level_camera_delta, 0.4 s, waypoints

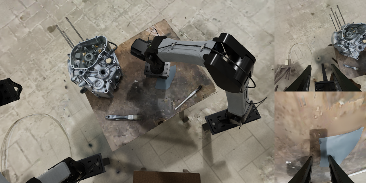R 11 823 299, 1 100 -2, 99 -2 -16, 40. L -461 556 168, -10 89 45, 95 -5 31, 50. Camera 843, -9 96 27, 100 10 0

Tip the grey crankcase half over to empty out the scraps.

R501451504500499501499 L506534549507494477496
